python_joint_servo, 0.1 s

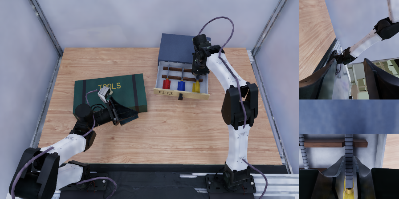R joints 15 124 113 -51 11 19, 492 -202 125, 49 -8 -87, -13 -99 1, 12. L joints -14 66 15 51 51 -78, 224 91 208, 42 -91 1, -19 -8 98, 45. Camera -176 13 974, 52 2 -85, 1 -100 -1
right.servo_j([0.253, 2.156, 1.964, -0.891, 0.195, 0.330])
right.gripper.move(0.012)
left.servo_j([-0.253, 1.154, 0.269, 0.897, 0.892, -1.361])
left.gripper.move(0.045)

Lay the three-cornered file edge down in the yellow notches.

right.servo_j([0.260, 2.089, 1.839, -0.745, 0.213, 0.319])
right.gripper.move(0.000)
left.servo_j([-0.252, 1.155, 0.272, 0.901, 0.891, -1.361])
left.gripper.move(0.046)
